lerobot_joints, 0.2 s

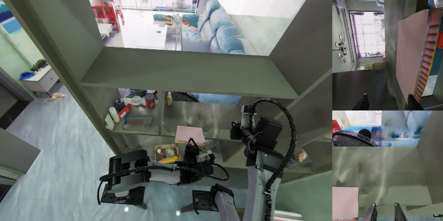R joints -19 51 64 -47 -14 -11, 273 -282 613, 85 -4 -53, -3 -100 3, 23. L joints -77 100 49 16 -70 56, 240 -100 454, 98 -6 -19, -19 0 -98, 48. Camera -81 31 1127, 62 1 -79, 6 -100 3
{"right_j1.pos": -19.2, "right_j2.pos": 50.7, "right_j3.pos": 64.2, "right_j4.pos": -46.9, "right_j5.pos": -14.3, "right_j6.pos": -11.0, "right_grip.pos": 25, "left_j1.pos": -76.8, "left_j2.pos": 100.2, "left_j3.pos": 49.4, "left_j4.pos": 16.0, "left_j5.pos": -69.8, "left_j6.pos": 56.3, "left_grip.pos": 51}

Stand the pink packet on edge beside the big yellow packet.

{"right_j1.pos": -19.2, "right_j2.pos": 50.7, "right_j3.pos": 64.2, "right_j4.pos": -46.9, "right_j5.pos": -14.3, "right_j6.pos": -11.0, "right_grip.pos": 26, "left_j1.pos": -78.1, "left_j2.pos": 100.9, "left_j3.pos": 47.2, "left_j4.pos": 20.1, "left_j5.pos": -71.5, "left_j6.pos": 57.8, "left_grip.pos": 51}
